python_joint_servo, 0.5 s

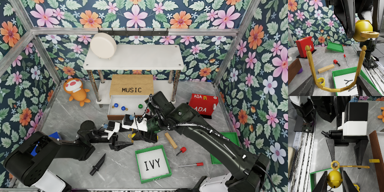R joints 45 78 80 -58 -30 -38, 181 -14 266, -1 69 -72, 100 2 1, 25. L joints -30 91 24 70 60 -1, 215 11 191, 0 -100 1, -100 0 -3, 68. Camera -130 -44 883, 64 -1 -76, 0 -100 1
right.servo_j([0.777, 1.360, 1.398, -1.011, -0.526, -0.657])
right.gripper.move(0.025)
left.servo_j([-0.520, 1.584, 0.414, 1.228, 1.043, -0.013])
left.gripper.move(0.068)

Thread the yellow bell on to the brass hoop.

right.servo_j([0.775, 1.353, 1.384, -0.998, -0.522, -0.663])
right.gripper.move(0.014)
left.servo_j([-0.522, 1.585, 0.410, 1.197, 1.041, -0.008])
left.gripper.move(0.057)
